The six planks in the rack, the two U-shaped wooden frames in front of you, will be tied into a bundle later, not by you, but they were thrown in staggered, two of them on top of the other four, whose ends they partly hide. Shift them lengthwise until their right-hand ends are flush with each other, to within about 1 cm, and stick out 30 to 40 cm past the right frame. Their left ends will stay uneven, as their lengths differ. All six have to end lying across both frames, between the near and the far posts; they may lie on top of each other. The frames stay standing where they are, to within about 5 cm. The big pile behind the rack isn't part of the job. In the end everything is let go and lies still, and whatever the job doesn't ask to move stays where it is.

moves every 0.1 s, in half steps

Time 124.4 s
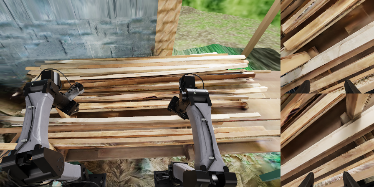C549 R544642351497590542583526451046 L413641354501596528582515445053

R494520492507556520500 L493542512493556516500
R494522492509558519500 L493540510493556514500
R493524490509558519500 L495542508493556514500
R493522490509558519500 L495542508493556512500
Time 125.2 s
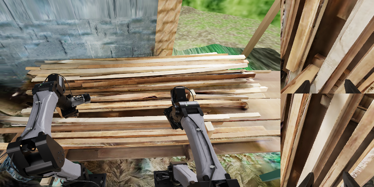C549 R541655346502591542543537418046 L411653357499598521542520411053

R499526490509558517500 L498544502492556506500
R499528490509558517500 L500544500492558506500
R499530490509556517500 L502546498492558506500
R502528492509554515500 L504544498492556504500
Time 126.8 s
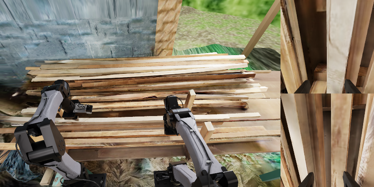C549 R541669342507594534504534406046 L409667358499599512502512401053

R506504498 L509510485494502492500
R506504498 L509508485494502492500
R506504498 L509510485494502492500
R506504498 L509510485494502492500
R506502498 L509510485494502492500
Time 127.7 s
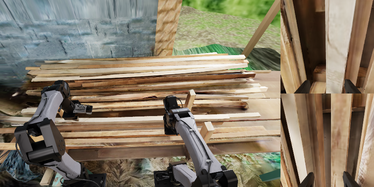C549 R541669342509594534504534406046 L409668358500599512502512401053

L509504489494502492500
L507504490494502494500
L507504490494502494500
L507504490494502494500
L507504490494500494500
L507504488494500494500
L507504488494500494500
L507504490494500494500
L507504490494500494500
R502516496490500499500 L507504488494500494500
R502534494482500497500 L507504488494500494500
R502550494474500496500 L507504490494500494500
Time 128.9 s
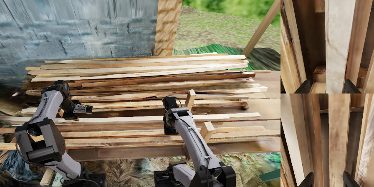C549 R541672341510595529504529404046 L409668358501599512501512401053

R502554494470500496500 L507504490494500494500
R500548498472500496500 L507504488494500494500
R500540500476500495500 L507504488494500494500
R500532502482500497500 L507504488494500494500
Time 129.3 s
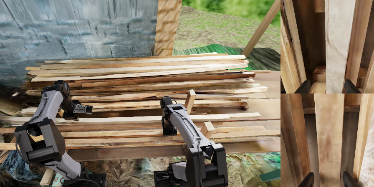C549 R541680340513598513505513401046 L409668358501599512501512401053

R500516504490500499500 L507504490494500494500
R500512506492500498500 L507504490494500494500
R500512506492500498500 L507504490494500494500
R500514504490500499500 L507502488496500494500
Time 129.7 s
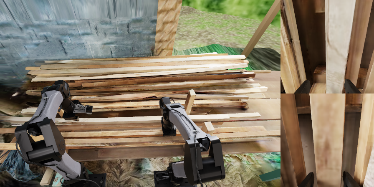C549 R541684340514599508505508400046 L409668358501599512501511401053

R500514504490500499500 L507502488496500494500
R500512504490500499500 L507502488494500496500
R500510504490500499500 L507502490494502496500
R500504502492500498500 L507502490494502496500
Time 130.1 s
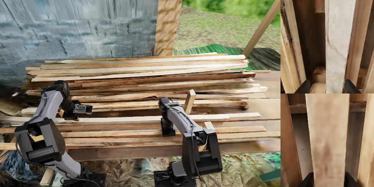C549 R541687340514599504504503400046 L409668358501599512501512401053

R500498504 L507502490496502496500
R500494504 L507502490494502496500
R500494504 L507502490496500496500
R500494502 L507502490496500496500
R500492502 L507502490496500496500
R500492504 L507502490494500496500
R500494502 L507502490496500496500
R500492502 L507502490496500496500
R500492502 L507502490496500496500
R500492504 L505502492
R500492504 L505502492
R500492502 L505502492
R500492502 L505500492
R500492504 L505502492
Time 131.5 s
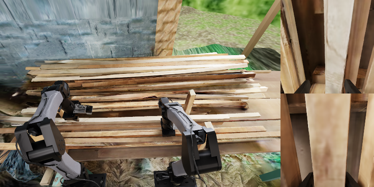C549 R541687340514599503504502400046 L409668358502599511501511401053

R500492504 L505500492
R500492502 L503500492
R500494502 L503500492
R500492504 L504500494
R500492504 L504500494
R500492504 L504500494
R500492502 L504500494
R500492504 L504500494
R500494502 L504500494
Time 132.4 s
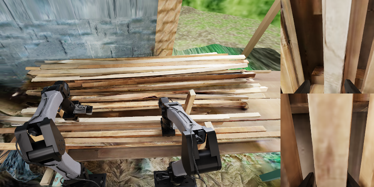C549 R541687341514599503504502400046 L410668357503599510501510401053

R500494500 L502500496
R500494500
R502494498
R502494498
R500494500498500500492
R500494500498500500492
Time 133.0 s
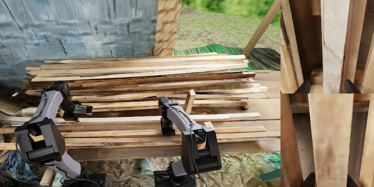C549 R541687341515599503504502400041 L410668357503600509501509400053

R502494500498500498484
R500494500498500500484
R500494504500500500484
R500494502500500500492
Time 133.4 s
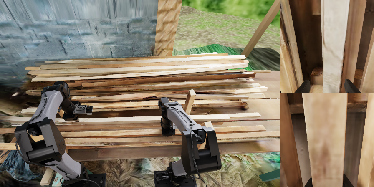C549 R541687340515599502505502400033 L410668357503600509501509400053

R500494502500500500492
R484492501500500500492
R468490498
R446490497
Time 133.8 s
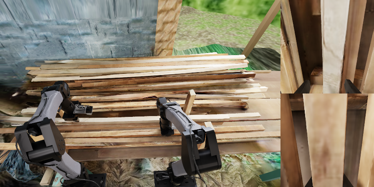C549 R539687340516599503506502400033 L410668357503600509501509400053

R434490496
R432490498
R436492496496506504490
R448492495496508504490
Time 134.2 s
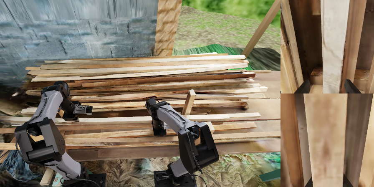C549 R529686341517598504508503400032 L410668357503600509501509400053

R456492495496508504490
R462492494496508504490
R464492494496506504490
R468492494496506506490
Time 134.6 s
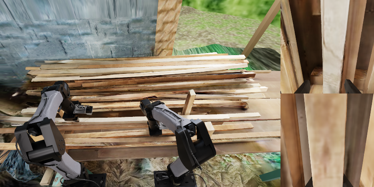C549 R524686341518598505507504400032 L410668357503600509501509400053

R472492494494506506490
R472492494494506506490
R474492496494506506490
R480492493494506506490
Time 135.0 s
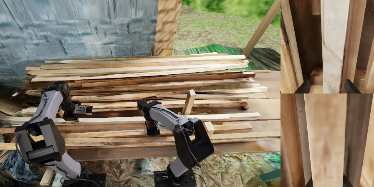C549 R521686341518598505507504400032 L410668357503600509501509400053

R486492495494506506490
R492492495494504506490
R496492494494504506490
R496492494494504506490
R496492494494504506490
R494492494494504506490
R494492492494504506490
R494492494494504506490
R494492494496504506490
R494492494496504506490
R494492494496504504490
R494492494496504504490
R494492494496504506490
R494492494494504506490
R494492494494504506490
R494492494494504506490
R494492494496504506514
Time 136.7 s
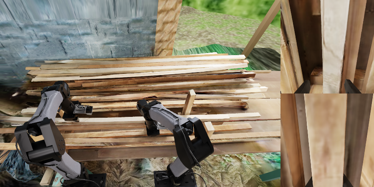C549 R521686341518598505507503400033 L410668357503600509501509400053

R494492494496504506514
R496492494496504504510
R496494494496502504500
R498494494496502504500
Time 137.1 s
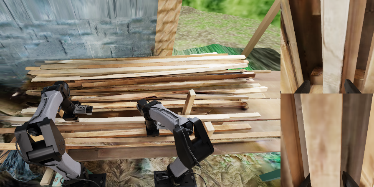C549 R521686341517599505506504400044 L410668357503600509501509400053

R498494494496502504500
R496466494509502509500
R496438496519502517500
R496414498532502524500
R498402496536502526500
R500412498532500524500
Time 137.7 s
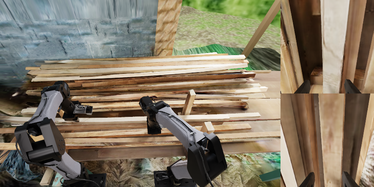C549 R520674342506597523504523403044 L410668357503600509501509400053

R500424500525500520500
R495450524502496506500
R491468549484492493500
R488486565477492487500
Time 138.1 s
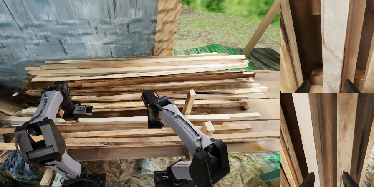C549 R519665348504596527503527404044 L410668357503600509501509400053

R491502557477492487500
R500502536481492491500
R502496530488494495500
R505498516490494497500
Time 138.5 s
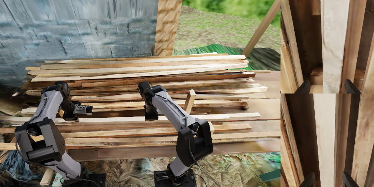C549 R517666357508598521505520402044 L410668357503600509501509400053

R502506508490496497500
R500512506490498497500
R498514508490498499500
R498514508490500499500
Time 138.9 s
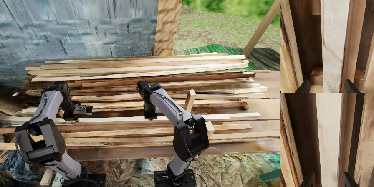C549 R516668359509598518505517402044 L410668357503600509501509400053

R498512508492500498500
R499510510492500500500
R499512510492502500500
R500508506494502500500
